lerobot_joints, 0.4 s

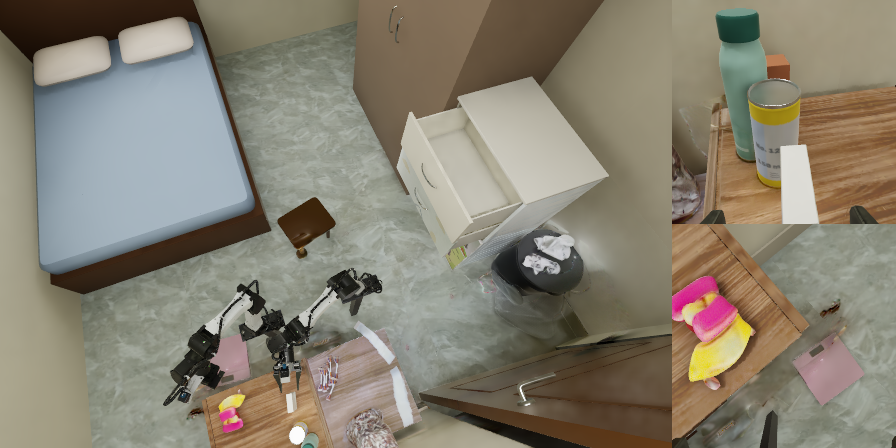R joints -53 74 98 -83 -6 -12, 177 -457 405, 39 -35 -85, -64 -77 2, 94. L joints -70 107 81 7 -55 -16, 305 -174 350, 96 -22 -18, -22 -98 2, 58. Camera 319 6 1778, -37 14 -92, 35 94 0
{"right_j1.pos": -53.1, "right_j2.pos": 74.0, "right_j3.pos": 98.2, "right_j4.pos": -82.7, "right_j5.pos": -5.6, "right_j6.pos": -11.7, "right_grip.pos": 100, "left_j1.pos": -69.9, "left_j2.pos": 106.8, "left_j3.pos": 81.3, "left_j4.pos": 7.0, "left_j5.pos": -55.4, "left_j6.pos": -16.4, "left_grip.pos": 62}

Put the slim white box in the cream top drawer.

{"right_j1.pos": -53.1, "right_j2.pos": 74.0, "right_j3.pos": 98.2, "right_j4.pos": -82.7, "right_j5.pos": -5.6, "right_j6.pos": -11.7, "right_grip.pos": 100, "left_j1.pos": -70.7, "left_j2.pos": 109.3, "left_j3.pos": 81.9, "left_j4.pos": 7.5, "left_j5.pos": -56.4, "left_j6.pos": -16.1, "left_grip.pos": 62}
